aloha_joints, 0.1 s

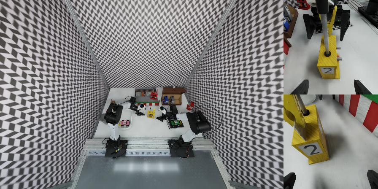R joints 10 95 30 15 -48 -36, 292 -124 44, 29 81 -52, 92 -38 -9, 105. L joints -20 111 64 -25 63 71, 299 38 87, -18 -89 -41, -98 20 -1, 67. Camera -112 59 896, 63 1 -77, 0 -100 -1
[-0.346, 1.941, 1.118, -0.430, 1.108, 1.247, 0.63, 0.173, 1.656, 0.522, 0.266, -0.840, -0.635, 0.99]

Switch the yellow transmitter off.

[-0.346, 1.941, 1.118, -0.430, 1.108, 1.247, 0.63, 0.188, 1.692, 0.555, 0.235, -0.878, -0.659, 1.00]
